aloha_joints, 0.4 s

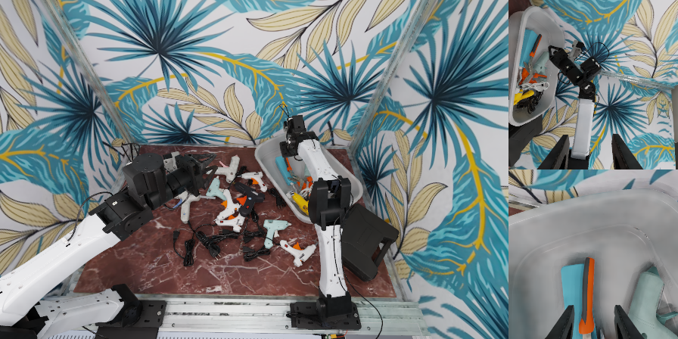R joints 8 139 131 -47 5 -7, 607 -229 126, 58 0 -81, 19 -97 13, 37. L joints -38 68 66 -8 3 -99, 320 46 375, 74 -64 -19, 26 1 97, 37. Camera -65 -66 832, 62 -1 -78, 1 -100 1
[-0.658, 1.193, 1.155, -0.144, 0.044, -1.733, 0.40, 0.147, 2.418, 2.288, -0.814, 0.086, -0.114, 0.40]

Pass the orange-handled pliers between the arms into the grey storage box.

[-0.658, 1.193, 1.155, -0.144, 0.044, -1.733, 0.41, 0.154, 2.315, 2.350, -0.976, 0.086, -0.104, 0.41]
